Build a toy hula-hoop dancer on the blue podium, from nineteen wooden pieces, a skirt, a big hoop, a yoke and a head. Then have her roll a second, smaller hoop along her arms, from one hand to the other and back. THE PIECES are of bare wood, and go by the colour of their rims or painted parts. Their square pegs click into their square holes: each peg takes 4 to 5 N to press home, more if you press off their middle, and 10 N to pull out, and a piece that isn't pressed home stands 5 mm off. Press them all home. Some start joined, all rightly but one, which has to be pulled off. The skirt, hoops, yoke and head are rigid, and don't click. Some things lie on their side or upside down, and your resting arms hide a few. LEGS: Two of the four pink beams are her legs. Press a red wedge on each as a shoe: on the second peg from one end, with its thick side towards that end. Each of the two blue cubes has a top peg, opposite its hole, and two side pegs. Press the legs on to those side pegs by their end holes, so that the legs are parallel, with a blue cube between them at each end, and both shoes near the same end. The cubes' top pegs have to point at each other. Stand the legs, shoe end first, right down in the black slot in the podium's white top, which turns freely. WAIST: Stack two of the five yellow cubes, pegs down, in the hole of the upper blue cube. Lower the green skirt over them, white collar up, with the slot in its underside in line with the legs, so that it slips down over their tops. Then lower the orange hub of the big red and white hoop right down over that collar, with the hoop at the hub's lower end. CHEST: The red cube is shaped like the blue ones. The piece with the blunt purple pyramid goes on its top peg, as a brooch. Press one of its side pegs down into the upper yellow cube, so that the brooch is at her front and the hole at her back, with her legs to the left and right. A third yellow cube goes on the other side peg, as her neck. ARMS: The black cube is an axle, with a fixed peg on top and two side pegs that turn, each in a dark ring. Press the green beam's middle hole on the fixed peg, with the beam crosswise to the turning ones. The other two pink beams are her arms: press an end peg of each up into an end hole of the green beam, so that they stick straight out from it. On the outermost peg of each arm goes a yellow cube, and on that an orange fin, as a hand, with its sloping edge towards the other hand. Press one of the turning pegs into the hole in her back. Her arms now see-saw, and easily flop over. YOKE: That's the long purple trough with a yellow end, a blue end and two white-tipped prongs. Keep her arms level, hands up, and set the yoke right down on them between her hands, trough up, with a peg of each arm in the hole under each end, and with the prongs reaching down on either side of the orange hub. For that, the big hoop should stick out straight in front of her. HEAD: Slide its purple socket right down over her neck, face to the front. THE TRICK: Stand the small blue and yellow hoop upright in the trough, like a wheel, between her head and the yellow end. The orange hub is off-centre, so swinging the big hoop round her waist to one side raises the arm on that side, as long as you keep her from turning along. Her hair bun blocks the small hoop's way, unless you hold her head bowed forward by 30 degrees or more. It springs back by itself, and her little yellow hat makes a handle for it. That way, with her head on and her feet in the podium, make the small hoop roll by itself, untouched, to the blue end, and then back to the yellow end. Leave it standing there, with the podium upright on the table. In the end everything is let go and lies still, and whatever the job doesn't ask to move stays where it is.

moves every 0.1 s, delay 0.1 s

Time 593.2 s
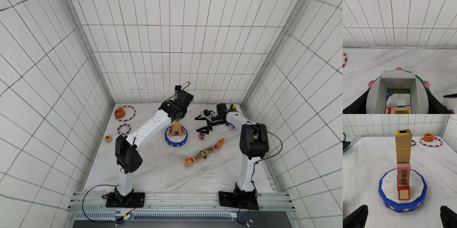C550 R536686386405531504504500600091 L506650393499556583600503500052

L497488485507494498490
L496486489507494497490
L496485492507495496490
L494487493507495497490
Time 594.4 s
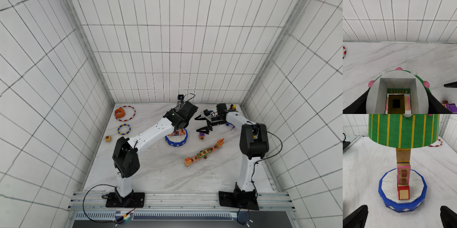C550 R536686386405531504504500600091 L508658387496554584600504502052

L493480497505497497490
L493480497505497497490
L493481497505497497490
L493481497505497498490
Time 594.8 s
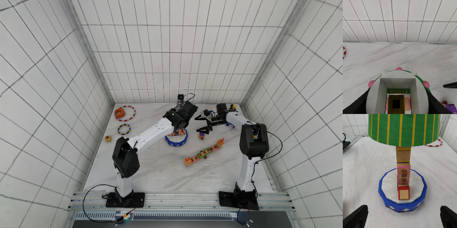C550 R536686386405531504504500600091 L508657387496554584600503502052

L493482497505497498490
L493482497504497498490
L493482497504497498490
L493482497504497498490
L493482497504497498490
L493482497504497498490
L493482497504497498490
L493482497504497498490
L494483497504497498490
L495487498503498499490
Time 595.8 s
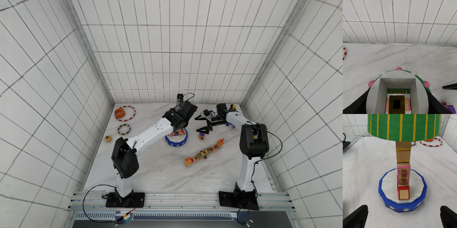C550 R536686386405531504504500600091 L508655387496552585600502503052

L497493499
L499498500
hold
hold
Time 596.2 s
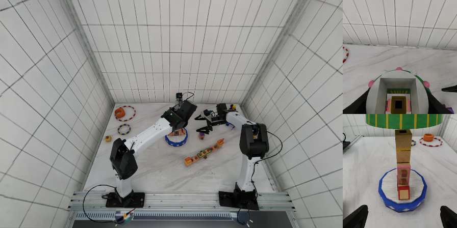C550 R536686386405531504504500600091 L507653386496550586600501505052

L499503500
L499506500500499501490
L499509500
L499511500500498501490
L500510500
L501507500
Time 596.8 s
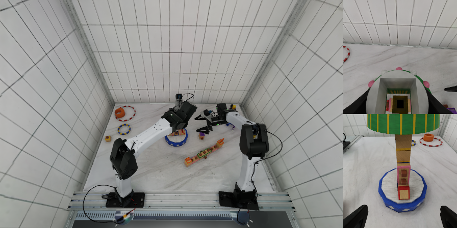C550 R536686386405531504504500600091 L506654386494551586600502506052

L501506500
L501507500
L501508500
L501507501
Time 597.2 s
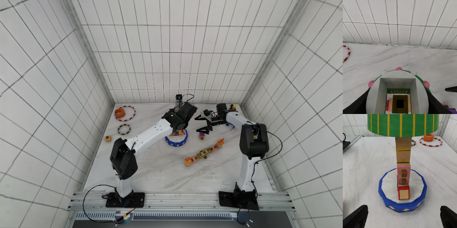C550 R536686386405531504504500600091 L506655386493550586600502506052

L501506501
L501505501
L500505501
L500505500
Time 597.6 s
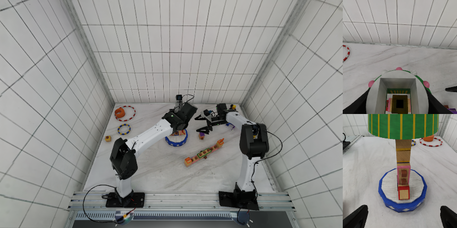C550 R536686386405531504504500600091 L506656386493550586600502506052

L500505500
L500504500
L500503501
L500503501
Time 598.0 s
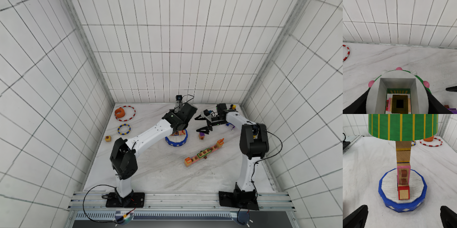C550 R536686386405531504504500600091 L506656386493550586600502506052

L500503500
L500503500
L500503500
hold
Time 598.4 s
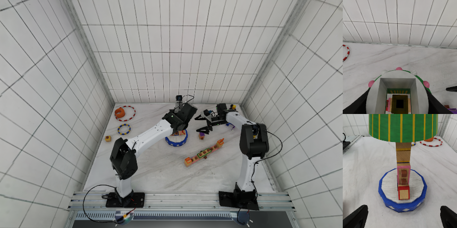C550 R536686386405531504504500600091 L506657386493550586600502506052

hold
hold
hold
hold
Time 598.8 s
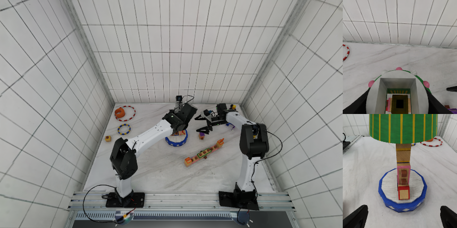C550 R536686386405531504504500600091 L506657386493550586600502507052

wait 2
L499501501
L498502502499500501490
L498502502
L498502502
L498503501
L498504501
L498506501
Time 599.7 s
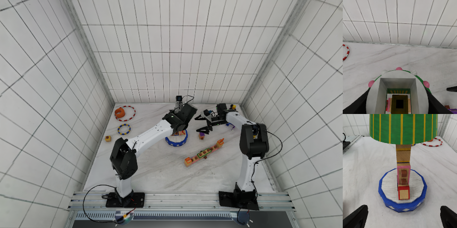C550 R536686386405531504504500600091 L506657386493550586600502507052

L498506502
L499505502
L499505502
L499504502
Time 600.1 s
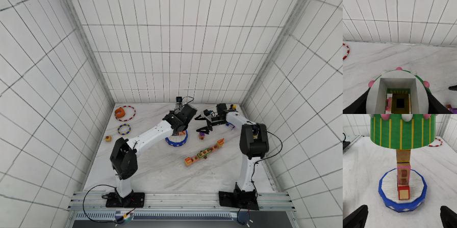C550 R536686386405531504504500600091 L506659386493551586600503507052

L499503502
hold
hold
hold
